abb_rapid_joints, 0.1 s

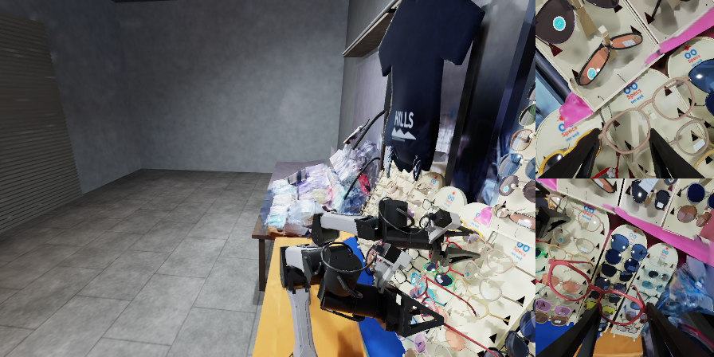R joints -73 58 88 -47 -69 -43, 211 -369 473, 99 -4 -10, 0 -90 44, 60. L joints -56 114 132 -10 -42 34, 397 -160 509, 96 -25 10, -17 -86 -49, 64. Camera -38 -795 860, -12 95 -30, 99 12 0
T_ROB_R: MoveAbsJ [-72.8,58.2,88.3,-47.1,-69.2,-43.0], vmax, fine, tool0;
T_ROB_R: g_MoveTo 60.1;
T_ROB_L: MoveAbsJ [-56.0,114.2,131.7,-9.8,-41.7,33.6], vmax, fine, tool0;
T_ROB_L: g_MoveTo 64.0;

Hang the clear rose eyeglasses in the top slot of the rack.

T_ROB_R: g_MoveTo 54.5;
T_ROB_L: MoveAbsJ [-55.3,115.0,131.6,-9.1,-41.0,33.6], vmax, fine, tool0;
T_ROB_L: g_MoveTo 57.2;
